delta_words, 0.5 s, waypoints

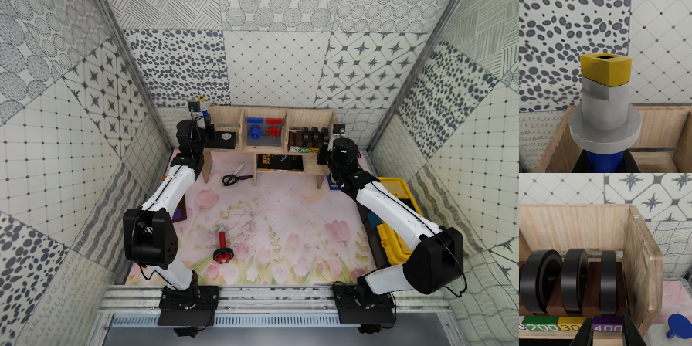R 266 558 580, 5 29 95, 100 0 -5, 25. L -200 496 662, 4 0 100, 100 1 -4, 24. Camera 881, 1 78 62, 100 -1 0

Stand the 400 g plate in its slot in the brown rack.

R right 0 close 1 L down 3 tipaway 0 close 24
